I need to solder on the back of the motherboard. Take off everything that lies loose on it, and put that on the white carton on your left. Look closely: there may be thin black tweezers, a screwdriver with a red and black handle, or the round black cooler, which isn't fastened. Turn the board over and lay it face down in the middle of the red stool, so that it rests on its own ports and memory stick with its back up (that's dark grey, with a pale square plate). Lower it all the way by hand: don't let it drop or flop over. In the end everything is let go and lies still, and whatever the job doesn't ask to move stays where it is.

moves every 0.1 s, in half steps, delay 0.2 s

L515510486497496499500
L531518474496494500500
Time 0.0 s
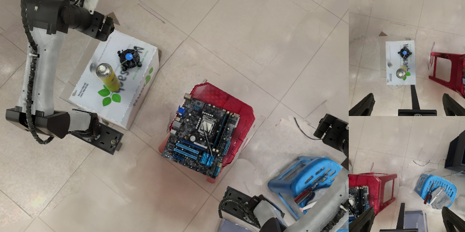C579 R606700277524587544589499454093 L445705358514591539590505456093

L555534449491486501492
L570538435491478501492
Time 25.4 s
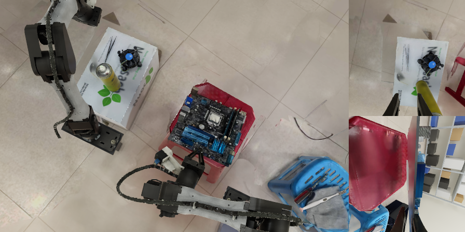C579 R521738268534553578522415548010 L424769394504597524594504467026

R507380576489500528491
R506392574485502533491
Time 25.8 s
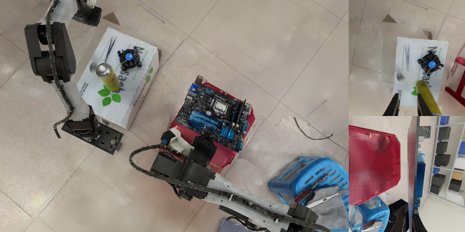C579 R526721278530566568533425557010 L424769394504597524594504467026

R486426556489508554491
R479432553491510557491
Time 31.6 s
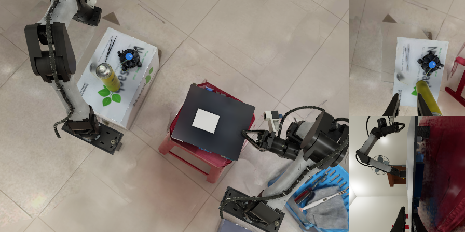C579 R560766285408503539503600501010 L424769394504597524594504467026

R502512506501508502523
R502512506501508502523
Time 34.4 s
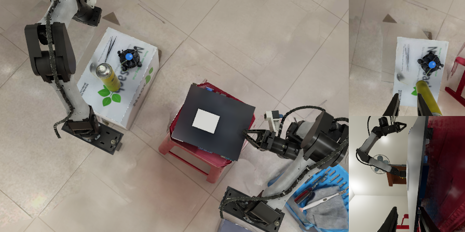C579 R560765285408502538504600503032 L424769394504597524594504467026

R502516506498508504500
R502514506498508504500
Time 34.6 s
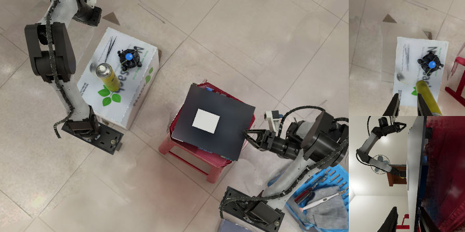C579 R560765285408502538504600503032 L424769394504597524594504467026

R502514506496508505500
R516516499494508502500
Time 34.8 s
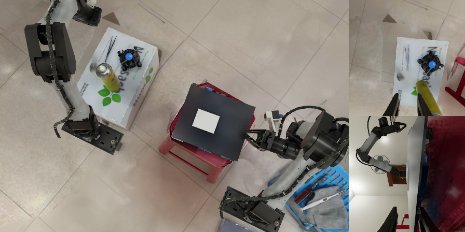C579 R560765285408502538504600504032 L424769394504597524594504467026

R532516491490508499500
R553516483486510497500
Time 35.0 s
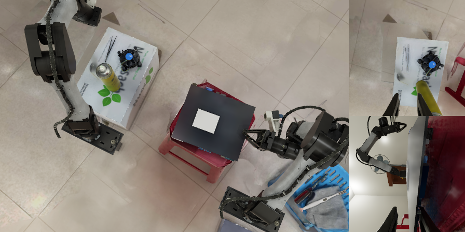C579 R561765285408502538504600503032 L424769394504597524594504467026

R563514479487508491500
R564500486490504480500
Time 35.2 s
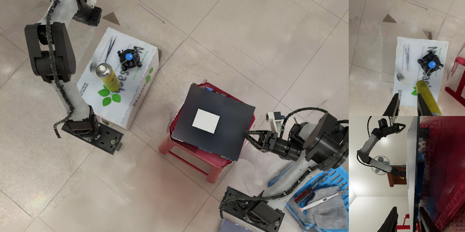C579 R565765283409503540503600498032 L424769394504597524594504467026

R560488490487502472500
R552470503485500465500
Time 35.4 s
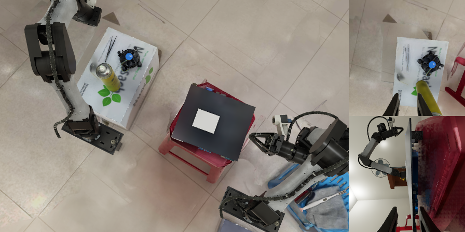C579 R570764281409507541505600495032 L424769394504597524594504467026

R548458512481502462500
R545454519480504461500
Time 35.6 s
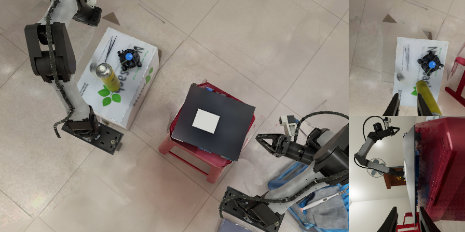C579 R574760280410516540515599493032 L424769394504597524594504467026

R547452522478506462500
R543462523480508468500
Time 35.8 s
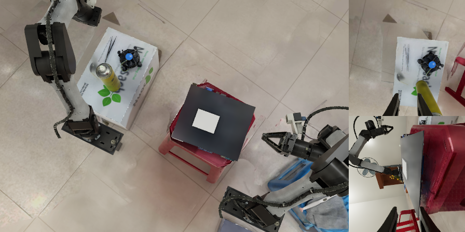C579 R577754281412528537527596490032 L424769394504597524594504467026

R538470523482510476500
R523490518487510487500
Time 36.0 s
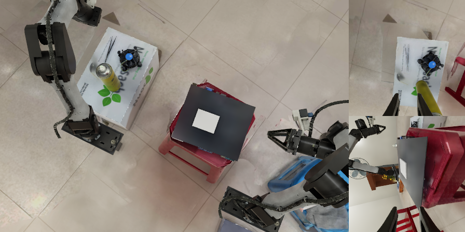C579 R580749282416540536538592486032 L424769394504597524594504467026

R513502518492508495500
R508508516498506501500
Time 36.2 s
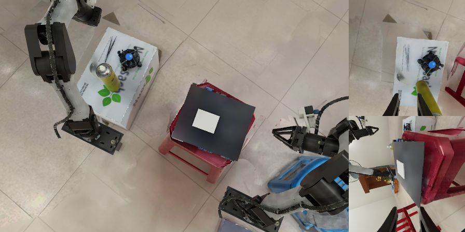C579 R582747282419547534543588482032 L424769394504597524594504467026

R508506521503506501500
R509506522506506501500
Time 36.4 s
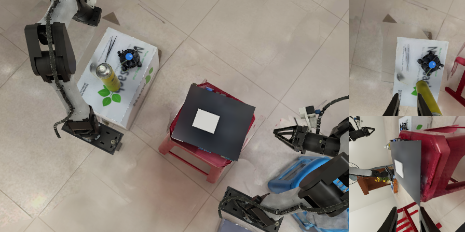C579 R582747282419548533543588478032 L424769394504597524594504467026

R508504524507506500500
R508504524508508502500
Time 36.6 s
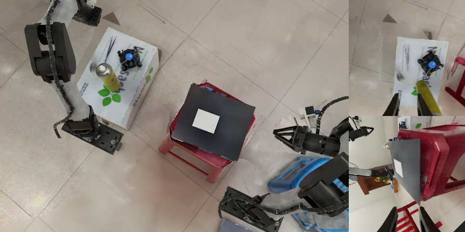C579 R582747281419548533543587478032 L424769394504597524594504467026

R508504524508508502500
R508504524508506502500
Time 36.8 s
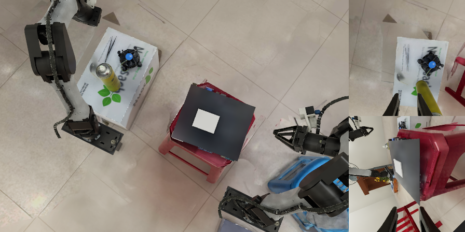C579 R582747281419549532543587477032 L424769394504597524594504467026

R508504524510506501500
R508504524510506501500
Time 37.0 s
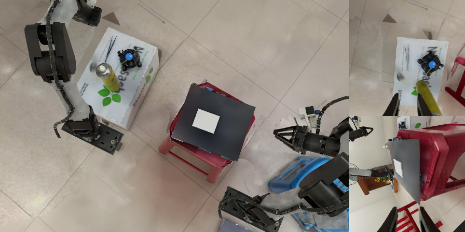C579 R582747281419548532543587477032 L424769394504597524594504467026

R508504524510506501500
R506504525510506501500
R508504524510506501500
R508504524510506501500
R508504524510506501500
R508504524510506501500
R508504524510506501500
R508504524510506501500
R507504522508506502500
R506504517506504501500
